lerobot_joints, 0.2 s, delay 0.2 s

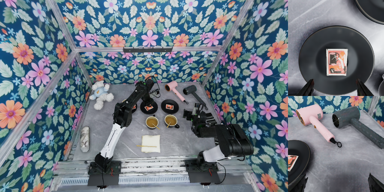R joints -1 85 18 45 6 6, 369 -323 80, 91 -10 -41, -12 -99 -3, 96. L joints -31 146 145 -76 7 27, 452 15 77, 10 -19 -98, -85 -52 1, 62. Camera -126 67 876, 64 -2 -77, -2 -100 0
{"right_j1.pos": -0.6, "right_j2.pos": 85.2, "right_j3.pos": 17.8, "right_j4.pos": 45.0, "right_j5.pos": 5.7, "right_j6.pos": 5.9, "right_grip.pos": 100, "left_j1.pos": -31.3, "left_j2.pos": 146.3, "left_j3.pos": 144.8, "left_j4.pos": -76.0, "left_j5.pos": 6.6, "left_j6.pos": 27.1, "left_grip.pos": 65}

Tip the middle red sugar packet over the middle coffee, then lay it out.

{"right_j1.pos": -0.6, "right_j2.pos": 85.2, "right_j3.pos": 17.8, "right_j4.pos": 45.0, "right_j5.pos": 5.7, "right_j6.pos": 5.9, "right_grip.pos": 100, "left_j1.pos": -31.5, "left_j2.pos": 144.3, "left_j3.pos": 138.0, "left_j4.pos": -68.5, "left_j5.pos": 6.7, "left_j6.pos": 26.8, "left_grip.pos": 66}
